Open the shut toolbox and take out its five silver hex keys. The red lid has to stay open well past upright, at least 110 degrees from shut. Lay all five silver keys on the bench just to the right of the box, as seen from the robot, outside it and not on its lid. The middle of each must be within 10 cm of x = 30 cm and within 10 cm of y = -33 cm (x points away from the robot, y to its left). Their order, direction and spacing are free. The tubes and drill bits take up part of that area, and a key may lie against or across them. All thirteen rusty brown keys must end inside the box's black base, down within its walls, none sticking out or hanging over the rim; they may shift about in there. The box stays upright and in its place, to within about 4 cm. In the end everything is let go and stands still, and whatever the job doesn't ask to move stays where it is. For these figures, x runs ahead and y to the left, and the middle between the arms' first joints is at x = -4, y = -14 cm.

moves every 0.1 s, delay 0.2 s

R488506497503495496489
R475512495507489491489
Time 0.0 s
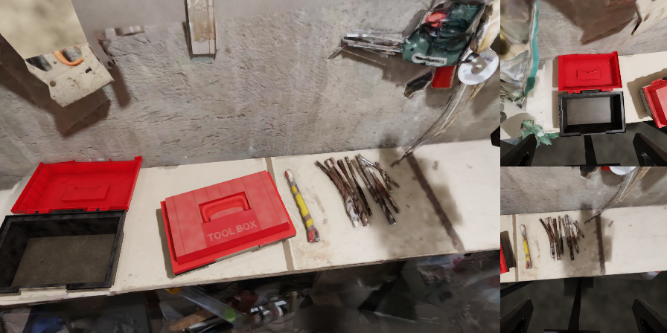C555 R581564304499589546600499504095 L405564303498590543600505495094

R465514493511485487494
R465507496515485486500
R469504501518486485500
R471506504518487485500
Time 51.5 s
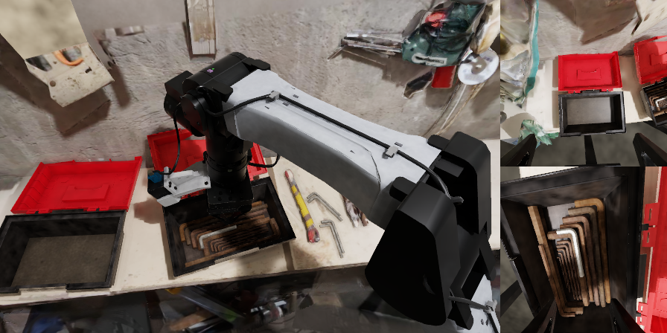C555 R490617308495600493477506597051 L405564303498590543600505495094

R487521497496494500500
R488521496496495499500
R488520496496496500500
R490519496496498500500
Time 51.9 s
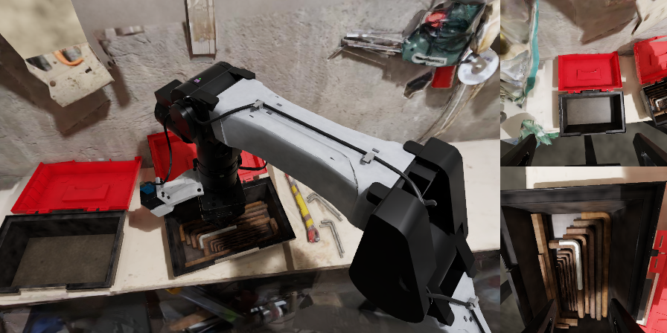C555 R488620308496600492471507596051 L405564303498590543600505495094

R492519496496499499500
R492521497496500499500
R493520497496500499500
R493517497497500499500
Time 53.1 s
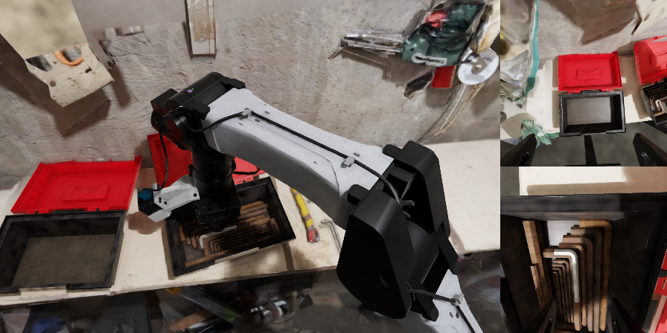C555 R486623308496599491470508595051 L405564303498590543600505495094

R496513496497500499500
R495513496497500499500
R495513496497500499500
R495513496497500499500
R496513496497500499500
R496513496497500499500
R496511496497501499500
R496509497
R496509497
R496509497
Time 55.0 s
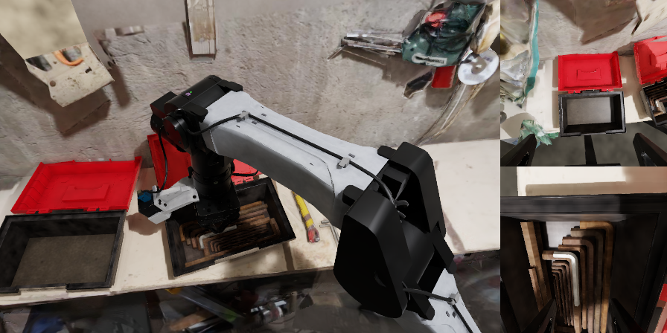C555 R486624308497599490470509595051 L405564303498590543600505495094

R492508490
R493508491498498499500
R494508493
R497510495
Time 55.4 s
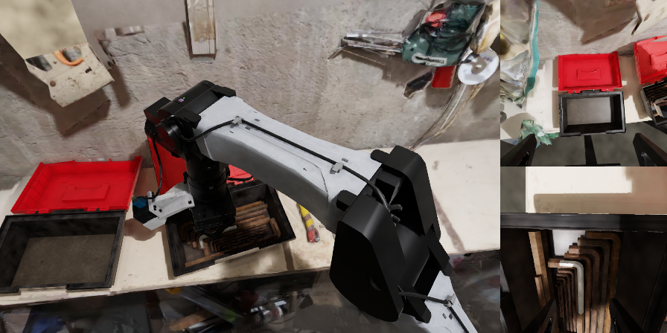C555 R484625306497599489468510594051 L405564303498590543600505495094

R499512497498500498500
R500511498
R501514498497501498500
R501515498497501497500
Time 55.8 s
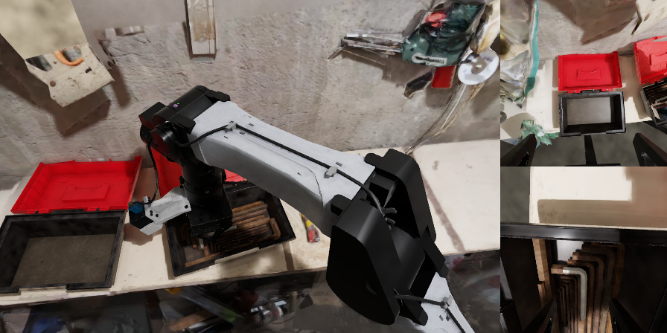C555 R483626305497599488467510594051 L405564303498590543600505495094

R501514498497501497500
R501515498497501497500
R501513497497500498500
R501510498498500498500
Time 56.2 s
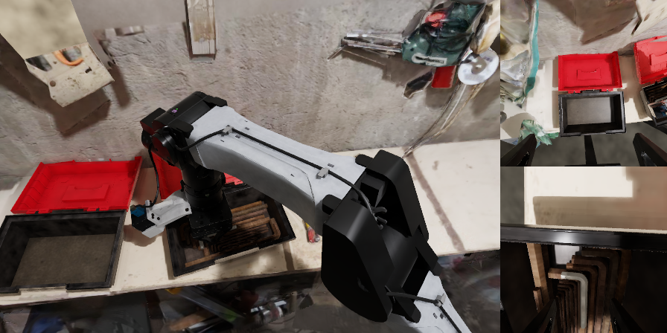C555 R483629304499599486467513594051 L405564303498590543600505495094

R501511497498500498500
R502513497497501497500
R502514497497501497500
R502515497497501497500
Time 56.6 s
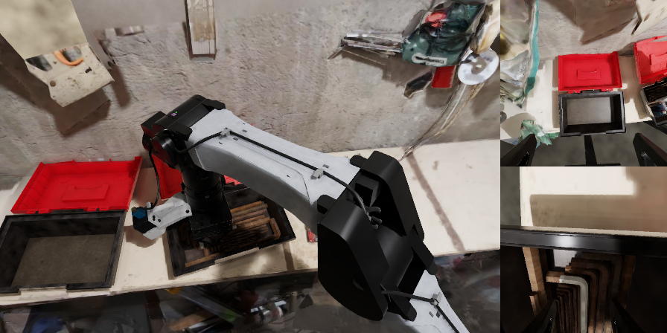C555 R483630304500599486467513593051 L405564303498590543600505495094

R502514497497500497500
R502514497497500497500
R503517496497500497500
R500500500500500500500
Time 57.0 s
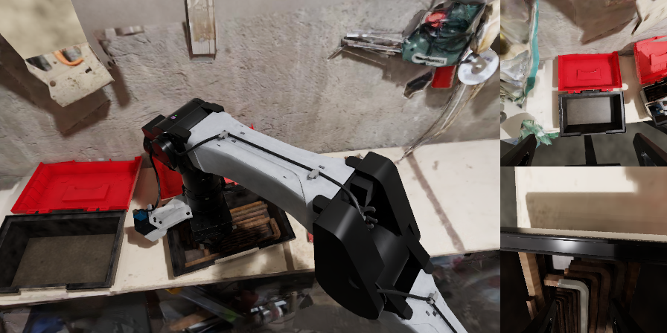C555 R484632304501599485467515593051 L405564303498590543600505495094

hold
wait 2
R500501500500500500460
R500501500500500500460
R500501500500500500473
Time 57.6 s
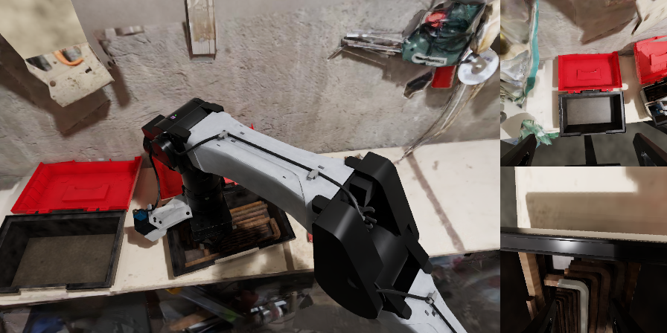C555 R484632304501599485467514593033 L405564303498590543600505495094

R501501500500500500493
R501501499
hold
hold
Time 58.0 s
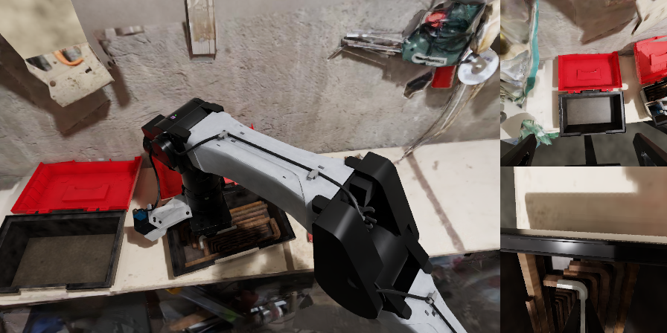C555 R483632304501599485467514593006 L405564303498590543600505495094

hold
R500495500501500501506
R499489501502500502500
R498480502503500503500
R497472503504500505500
R496466503505500506500
R496461503506500507500
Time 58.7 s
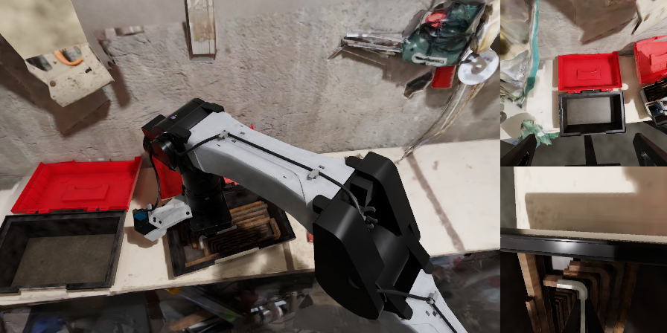C555 R483631304501599485467514593006 L405564303498590543600505495094

R497466503505500506500
R498475502504500504500
R499484501502500503500
R499487501
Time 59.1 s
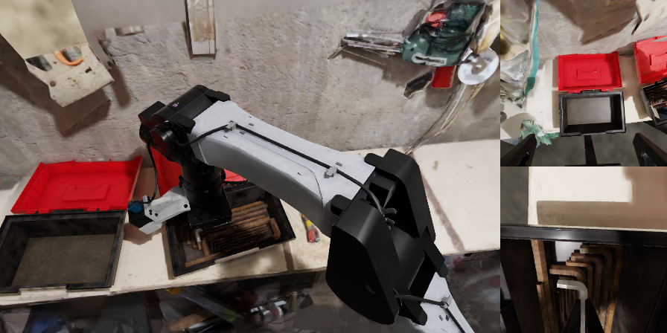C555 R483625305496599489467509594006 L405564303498590543600505495094

R499487500
R499487500
R499487500
R499487500
R499487501
R499488500
R500490500
R500492500
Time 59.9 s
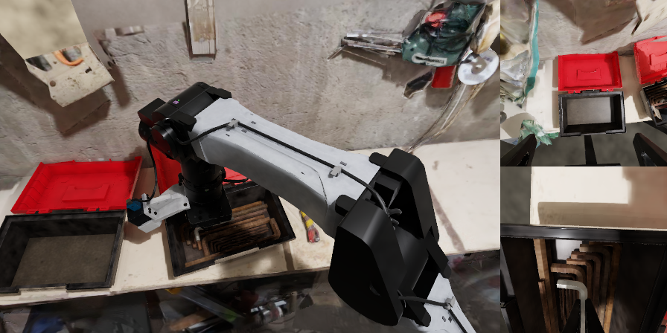C555 R482624305495599490467508594006 L405564303498590543600505495094

R500494500
R500495500
R500495500
R500495500
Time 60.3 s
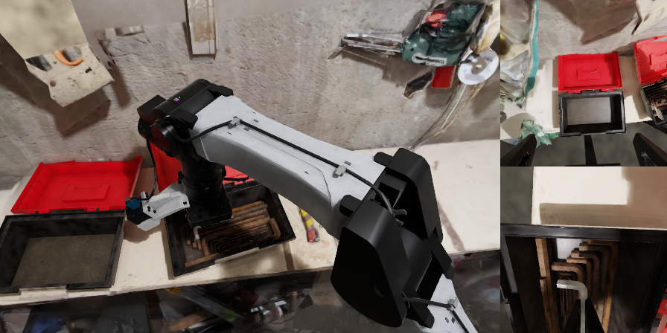C555 R482623305495599490467507594006 L405564303498590543600505495094

R500495500
R500495500
R500495500
R500495500
R500495500
R500495500
R500496500
R500496500
R500497500
R500497500
R500498500
hold
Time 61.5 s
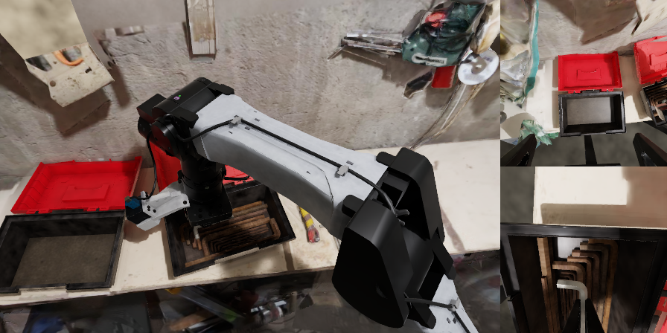C555 R482622305494599491467507594006 L405564303498590543600505495094

hold
R514494504499500499500
R528491507
R540488509498500497500
R534491509498500497500
R533493510
R537496506498499497500
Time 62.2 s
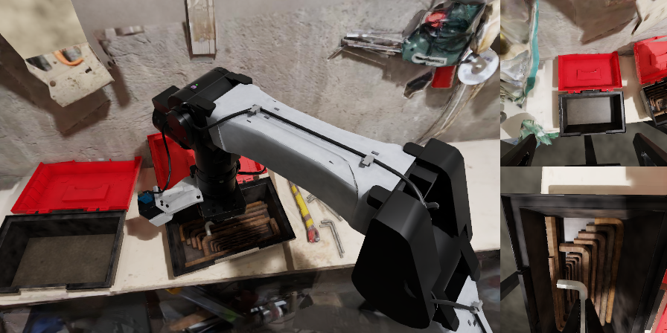C555 R491617307495599490468508594006 L405564303498590543600505495094

R538497504498499497500
R541496506
R544497506501499499500
R540501504
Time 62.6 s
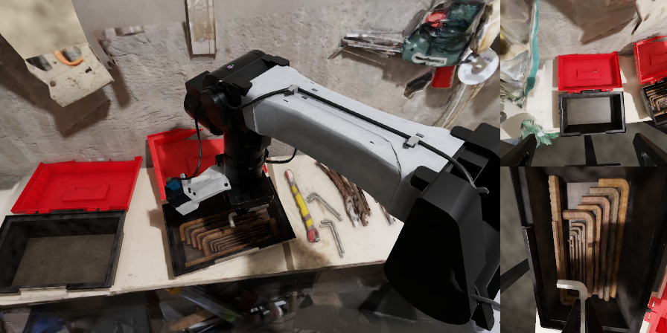C555 R501615308496599488469510595006 L405564303498590543600505495094

R539502504502498499500
R540504503502498498500
R541506501501498497500
R543505501501498497500
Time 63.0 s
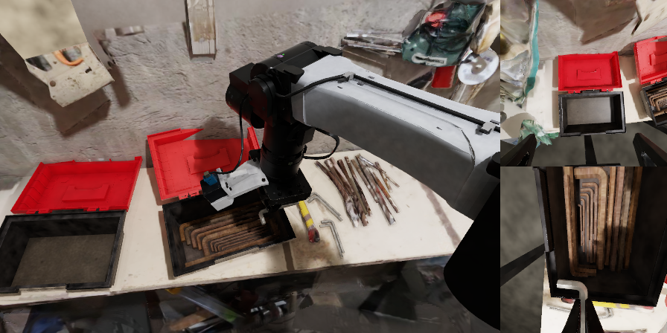C555 R514614307496599487470511595006 L405564303498590543600505495094

R544505501501498497500
R543506500501498497500
R543510500500498497500
R544515499500498497500
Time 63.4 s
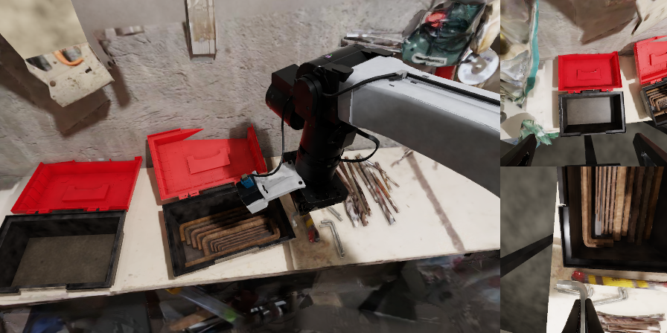C555 R528613306497599487471512595006 L405564303498590543600505495094

R539516499500497497500
R537523499500497497500
R535527501500497497500
R533529500500498497500
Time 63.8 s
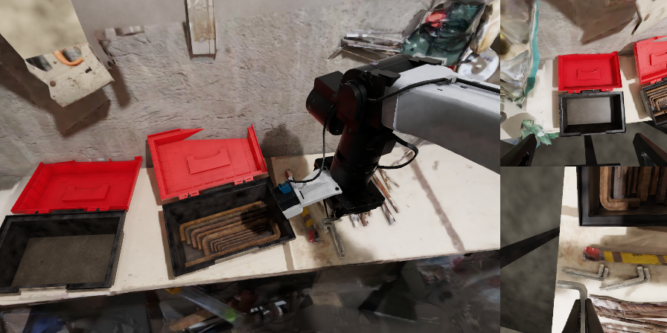C555 R540616305497599486471513595006 L405564303498590543600505495094

R532533501500498497500
R531535501500498497500
R527532501500497497500
R522531501499497497500
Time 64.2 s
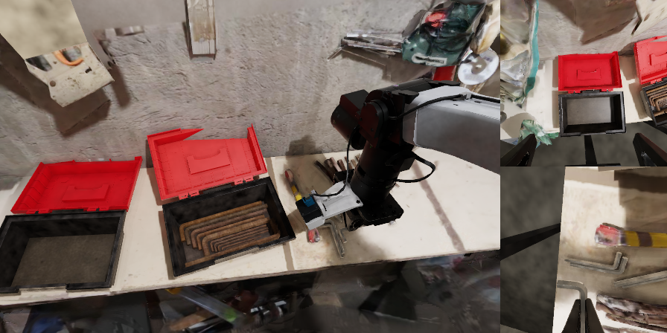C555 R549625303498599483472515595006 L405564303498590543600505495094

R516531500498497497500
R514532498496498497500
R513531496495498496500
R511528495495499496500
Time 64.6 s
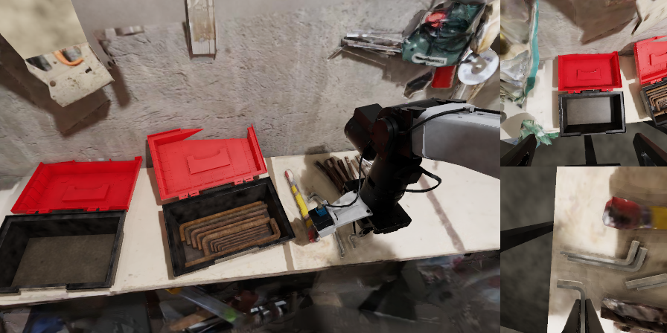C555 R553631303498599485471514595006 L405564303498590543600505495094

R509524495496499496500
R508519496496499497500
R508517495495499497500
R505508497497499498514
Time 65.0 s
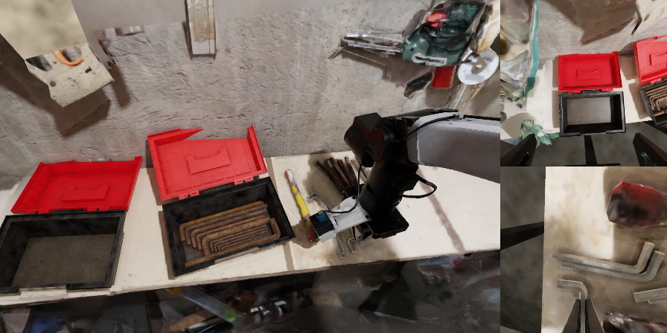C555 R554635304499599485471514595006 L405564303498590543600505495094

R501500499500500499509
hold
R502500499
R503502499
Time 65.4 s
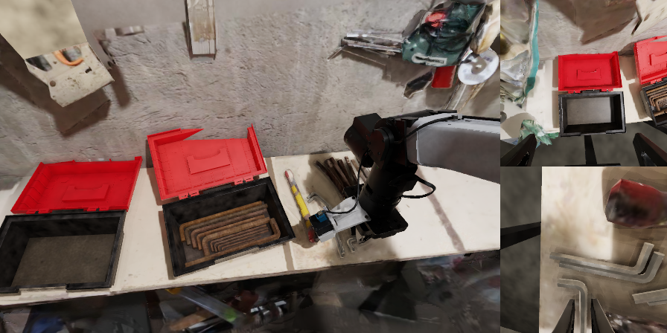C555 R554635304499599485470514595015 L405564303498590543600505495094

R503503498
R503504498
R503504498
R503504498
R503504498
R503504498
R503504498
R503504498
R503504498
R502504498
R502503498
R501503498
R501503498
R501503498
R501503498
R501503498
R501503498
R501503498
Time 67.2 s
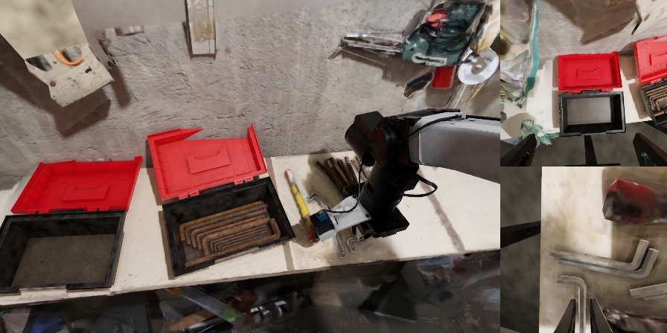C555 R554634304499599486470513595015 L405564303498590543600505495094

R501501499
hold
hold
R499476502502500501500
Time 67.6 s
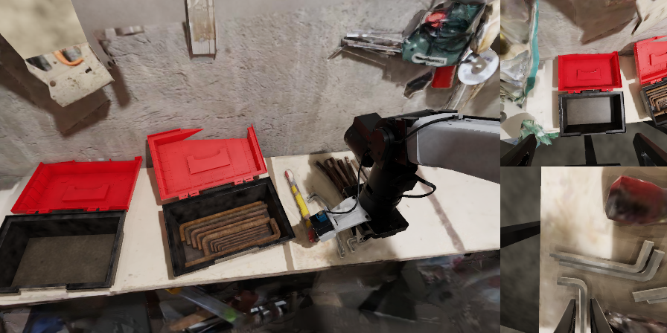C555 R555635304499599485470514594015 L405564303498590543600505495094

R498451506505500501500
R498434506506500502500
R499425503506500502500
R501437494501500500540
R503451487495500499540
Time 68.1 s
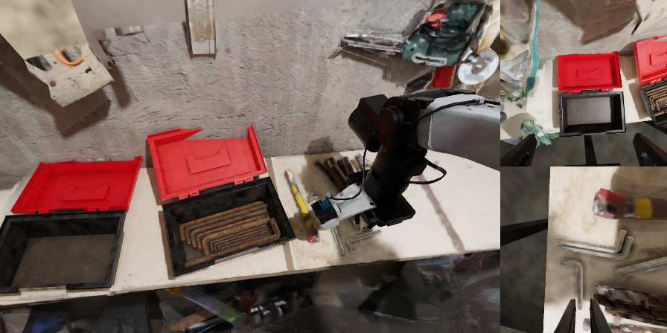C555 R554621307498600491470508595015 L405564303498590543600505495094

R503469485493500498525
R503480487493500499506
R502490490495500499500
R501494494497500499500
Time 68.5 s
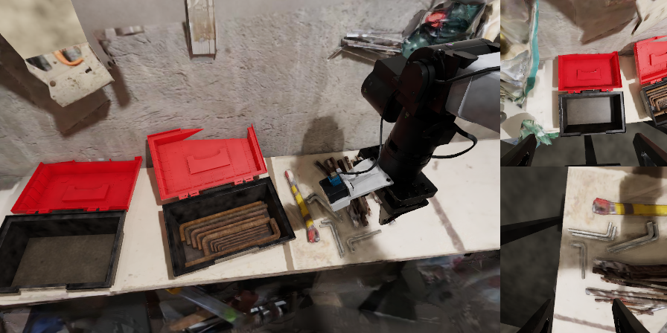C555 R554609306499599487470512595059 L405564303498590543600505495094

R500496498
R500496500
R500496501
R499496502
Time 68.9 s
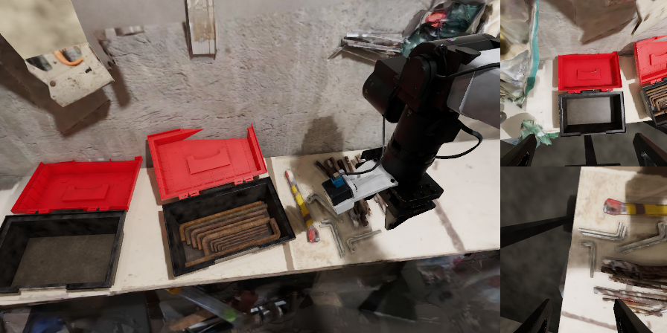C555 R555609304500599484471515594060 L405564303498590543600505495094

R499496502
R500496502
R500496502
R499496502
R499496502
R499496502
R500496502
R499496502
R499496502
R499497501
R500497501
R500497501
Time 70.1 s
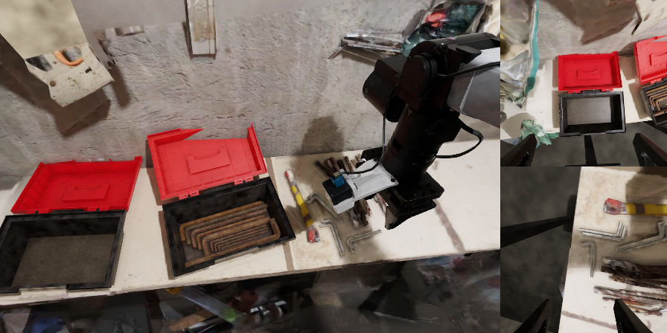C555 R555608304500599484471515594060 L405564303498590543600505495094

R500497501
R500497501
R499497501
R499497501
R499498501
R500498501
R500498501
R500498501
R500498501
R500498501
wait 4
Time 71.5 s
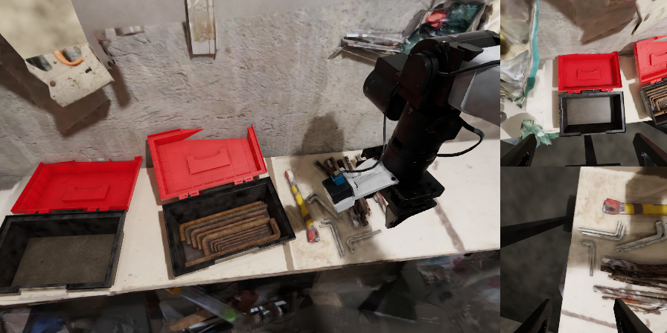C555 R555608304500599485471515594060 L405564303498590543600505495094

hold
hold
hold
hold
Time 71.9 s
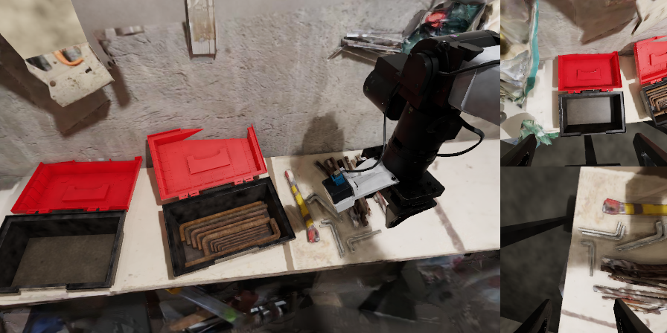C555 R555608304500599485471515594060 L405564303498590543600505495094

done
